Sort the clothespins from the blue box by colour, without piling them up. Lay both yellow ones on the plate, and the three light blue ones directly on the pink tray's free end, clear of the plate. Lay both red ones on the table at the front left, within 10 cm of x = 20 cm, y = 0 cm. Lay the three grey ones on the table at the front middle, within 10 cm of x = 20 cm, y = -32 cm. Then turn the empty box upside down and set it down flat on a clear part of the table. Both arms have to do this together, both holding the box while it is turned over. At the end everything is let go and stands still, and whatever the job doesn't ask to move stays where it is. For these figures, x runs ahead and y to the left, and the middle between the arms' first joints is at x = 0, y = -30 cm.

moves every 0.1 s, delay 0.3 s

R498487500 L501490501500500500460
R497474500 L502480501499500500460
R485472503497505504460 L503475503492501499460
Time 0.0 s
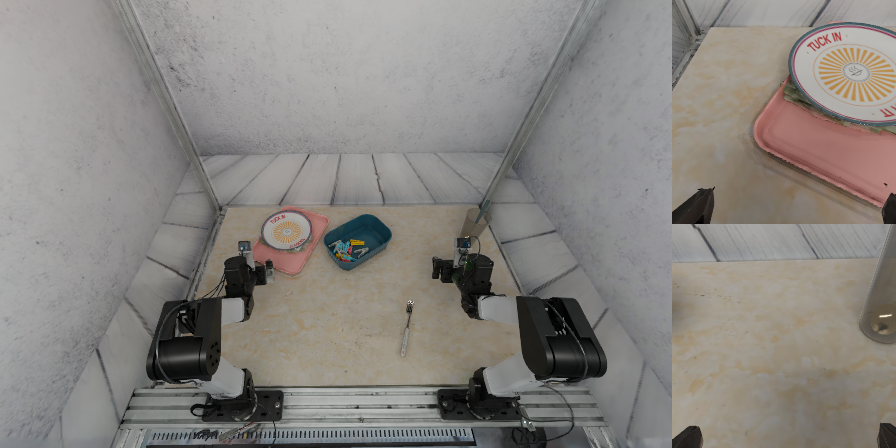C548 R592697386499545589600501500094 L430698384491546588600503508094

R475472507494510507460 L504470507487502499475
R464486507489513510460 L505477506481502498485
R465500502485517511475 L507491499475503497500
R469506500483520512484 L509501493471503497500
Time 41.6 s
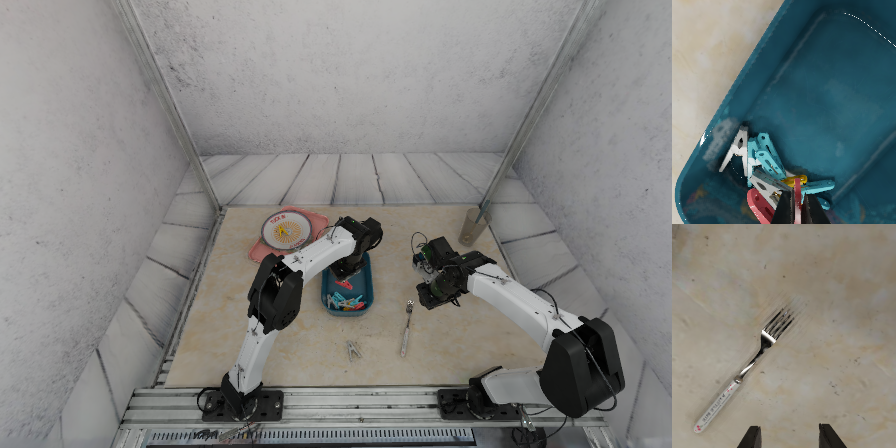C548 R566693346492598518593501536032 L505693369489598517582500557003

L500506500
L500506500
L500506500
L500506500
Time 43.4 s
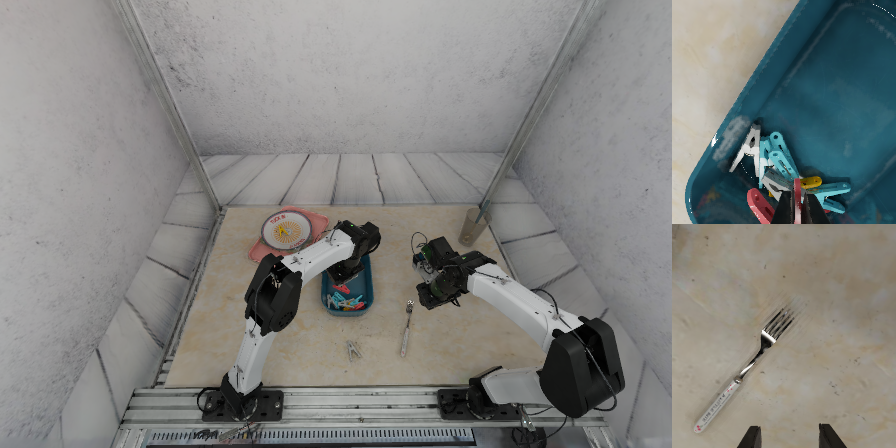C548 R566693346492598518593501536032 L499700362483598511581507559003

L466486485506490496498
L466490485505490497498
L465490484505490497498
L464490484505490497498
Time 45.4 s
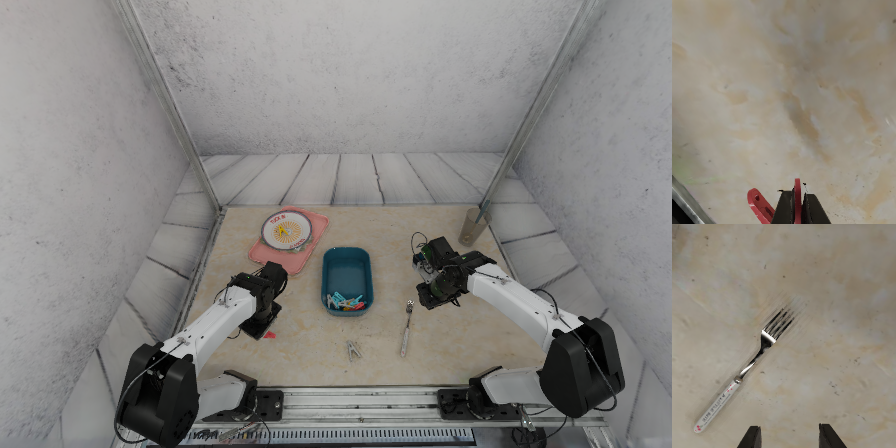C548 R566693346492598518593501536032 L445705327482598506548503587003

L500525512506501499498
L500517512507500499498
L501508513507500499498
L500504510505500500498
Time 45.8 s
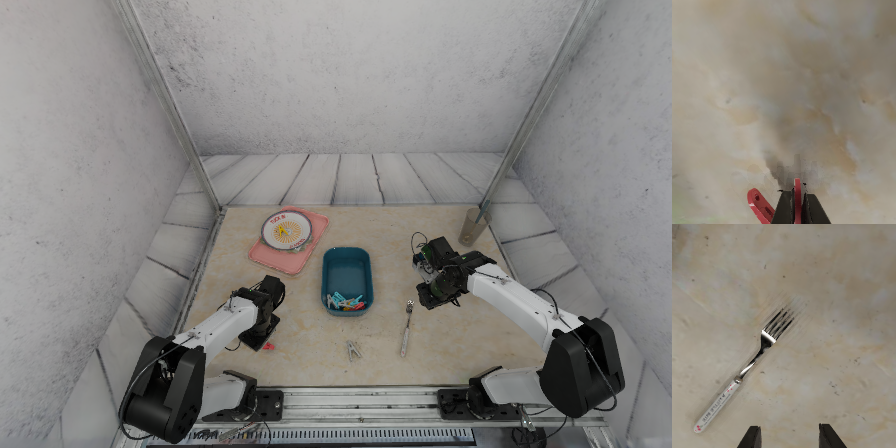C548 R566693346492598518593501536032 L444717326482598506549504587003

L499503507504500500498
L499503506503500500498
L499503506503500500514
L499503505503500500512
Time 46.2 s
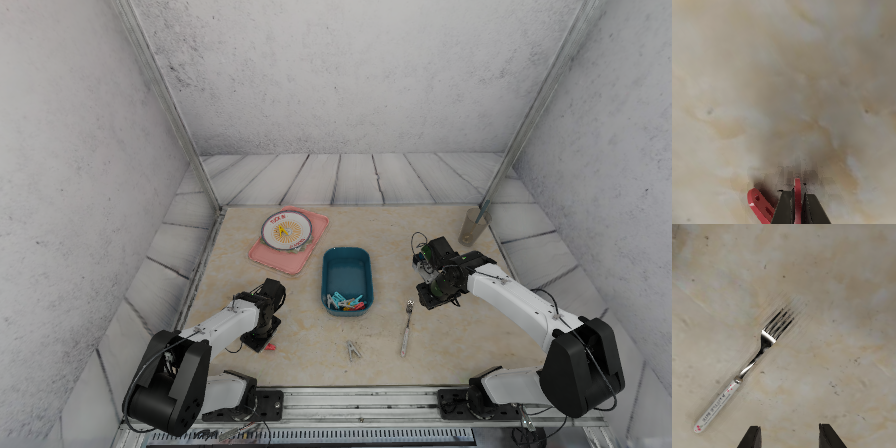C548 R566693346492598518593501536032 L444718327482598508549502587003

L499503505503500500509
L499499503
L499497502
L498497500
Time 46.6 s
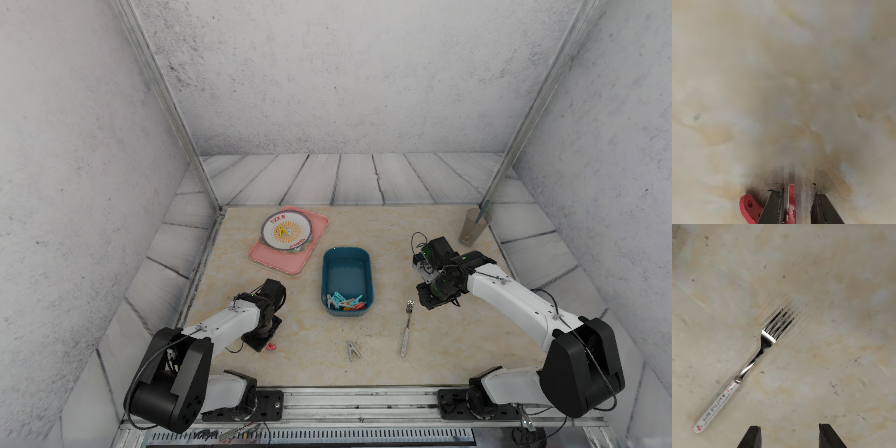C548 R566693346492598518593501536032 L444719328483598510550500587014

L498483500
L498469500
L498457500499500500500
L498451499
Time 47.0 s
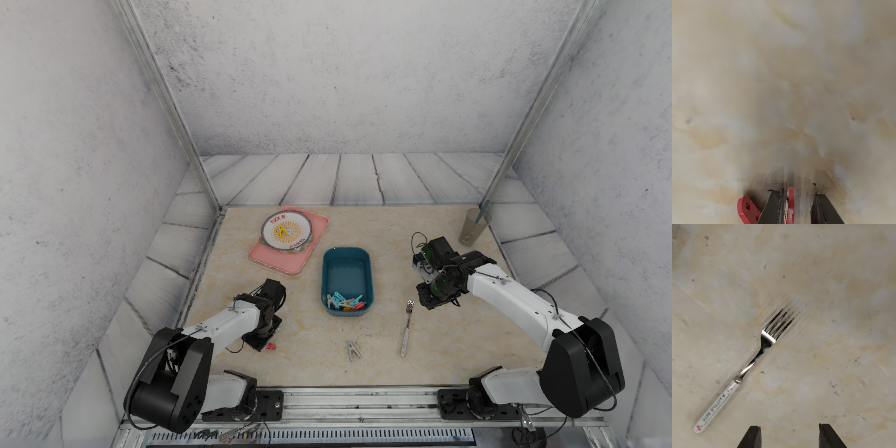C548 R566693346492598518593501536032 L444717329483598511550498587014

L500453495495500499519
L504456492493501499519
L516467497493501498510
L527477502493501498500
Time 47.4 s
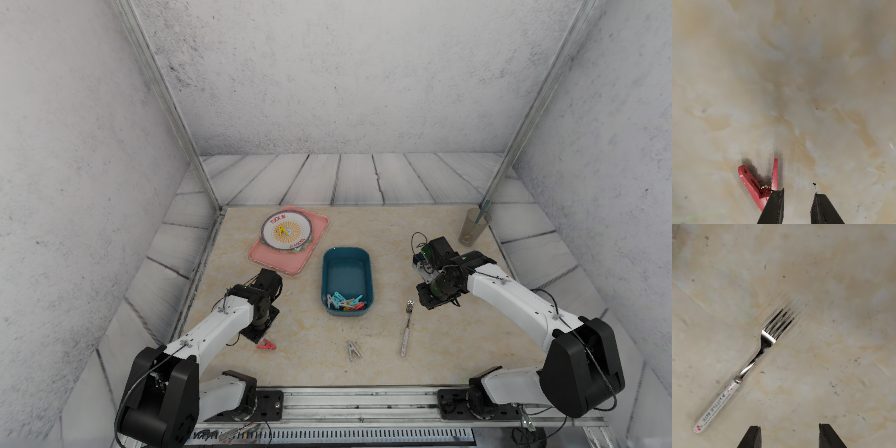C548 R566693346492598518593501536032 L444705332484598515549495587023

L537489507493501497500
L540495512494499497500
L541496515496497496500
L543496517497497496500
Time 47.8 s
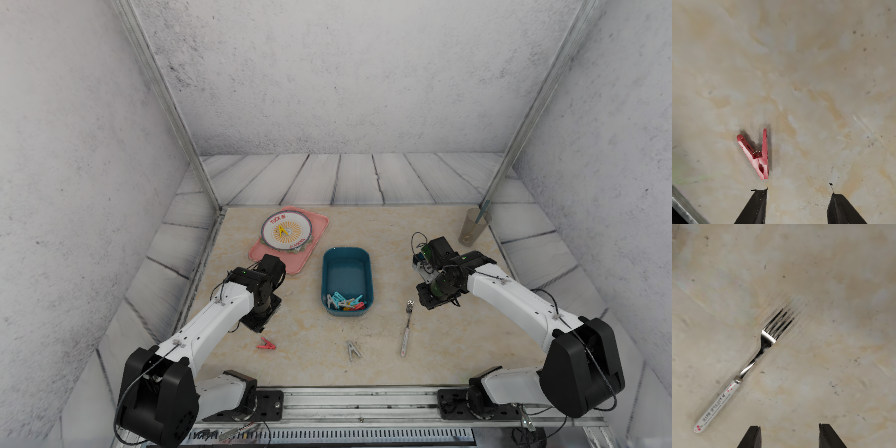C548 R566693346492598518593501536032 L450696334485598511552498585033

L543496518498497496500
L544496518497497496500
L543496517497497496500
L543496517497497496500
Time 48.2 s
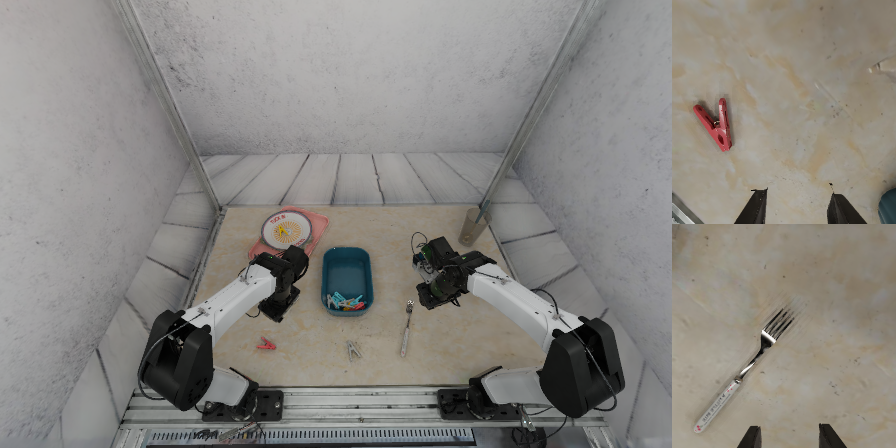C548 R566693346492598518593501536032 L464695342488599509554499584033

L543497515497497497500
L543498515496497497500
L543499514496498497500
L542499514495498498500
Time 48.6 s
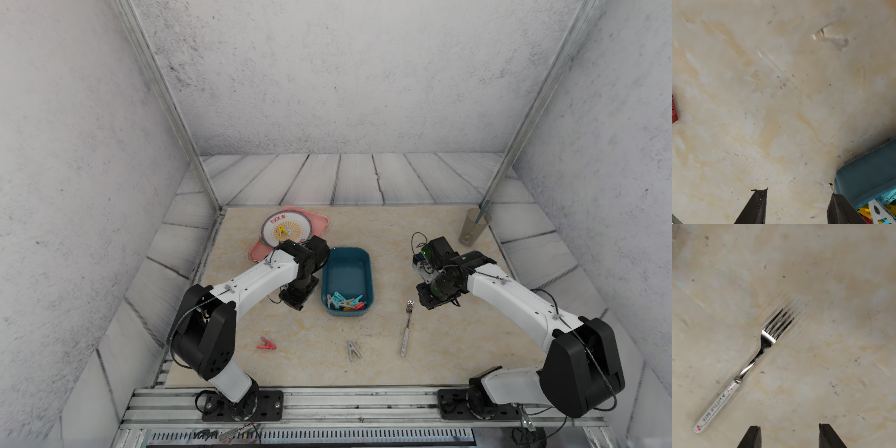C548 R566693346492598518593501536032 L476695348490599509553498585033

L542500513495498498500
L542502512495498498500
L539509509494498498500
L534514506494499499500
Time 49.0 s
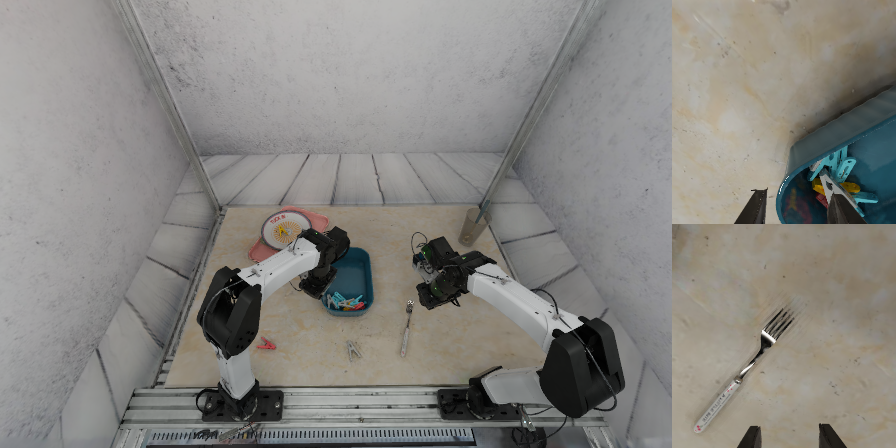C548 R566693346492598518593501536032 L491694357494599508553497584033

L524513501495499499500
L515517497495499500500
L510518496496498499500
L509520498497498499500
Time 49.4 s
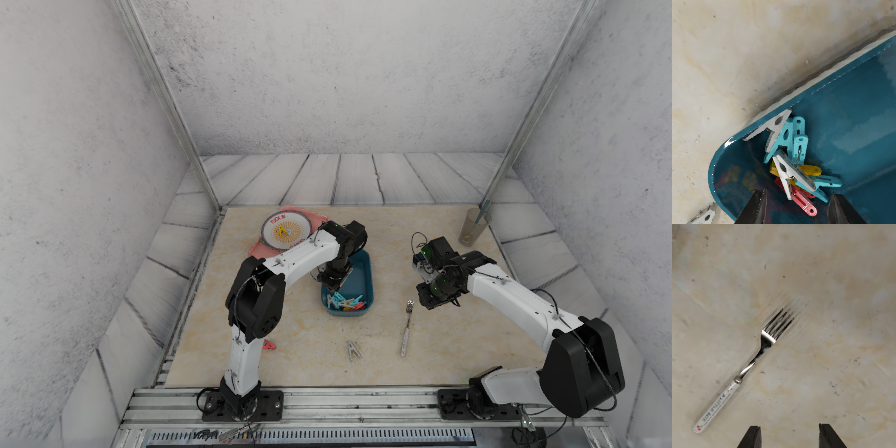C548 R566693346492598518593501536032 L500698361495600506554498584033

L508518497
L506519495497499500500
L505518495497499500500
L504518494497499500500
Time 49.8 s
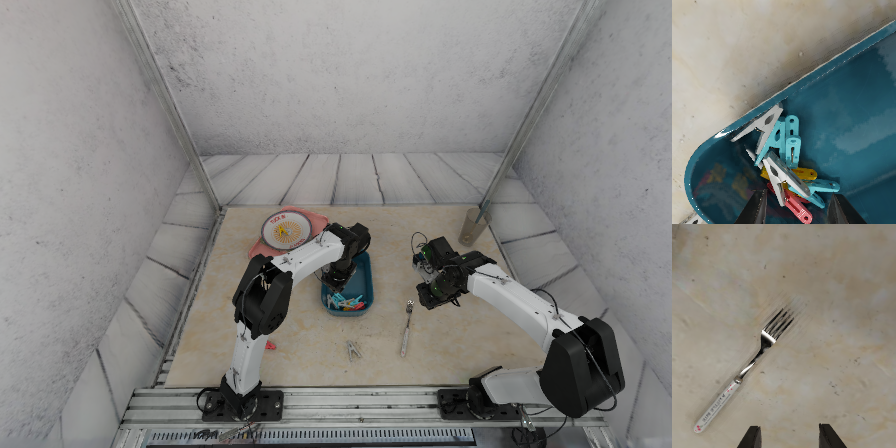C548 R566693346492598518593501536032 L501701362495600505553498585033

L504518494497499500500
L504518494497499500500
L504518495497499500500
L504517495497499500500
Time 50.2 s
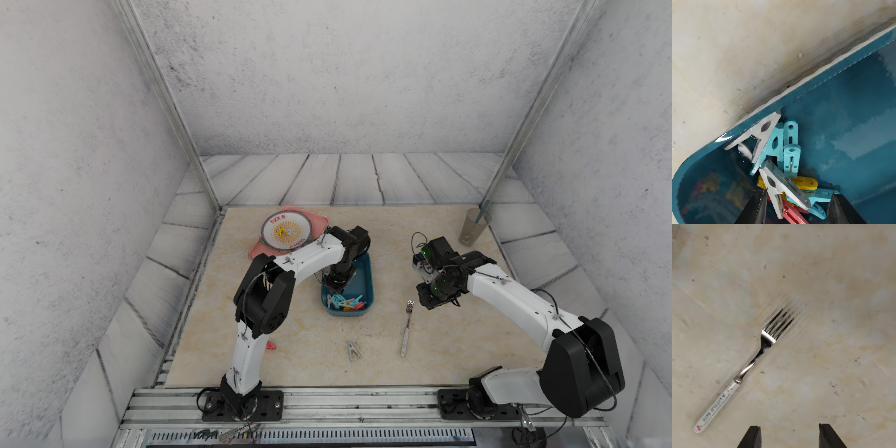C548 R566693346492598518593501536032 L501704362495600505553498585033

L504514495497499500500
L504511494497499500500
L504509494497499501500
L503509493496499501500
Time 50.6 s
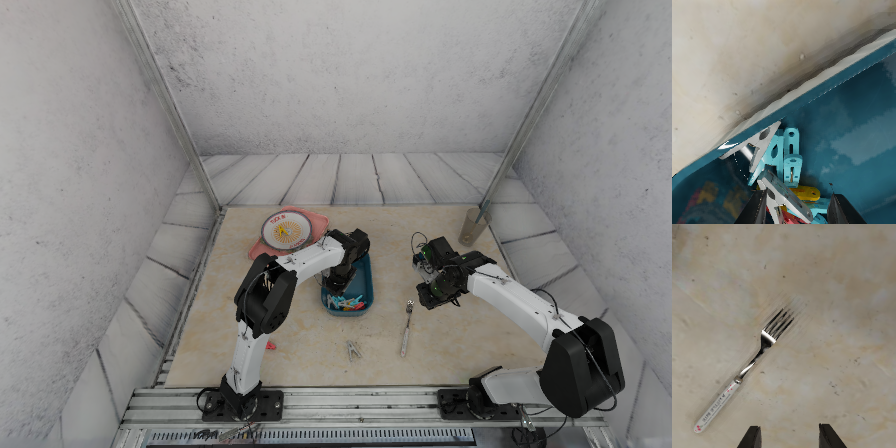C548 R566693346492598518593501536032 L501707362496600506553497585033

L503508493496499501500
L503508493496499501500
L503506494497499501500
L502503495
